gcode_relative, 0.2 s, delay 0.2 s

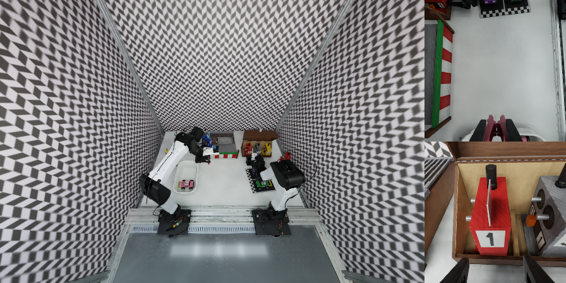R 422 -249 55, 93 2 -37, 2 -100 0, 52. L 263 88 256, 0 -53 -85, -100 1 0, 18. Camera -112 59 896, 63 1 -77, 0 -100 -1

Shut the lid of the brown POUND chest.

T1 G91 G1 X-9.5 Y-2.2 Z42.7 A1.8 B0.6 C-1.3 S51.8
T2 G91 G1 X0.0 Y0.0 Z0.0 A0.0 B0.0 C0.0 S12.6
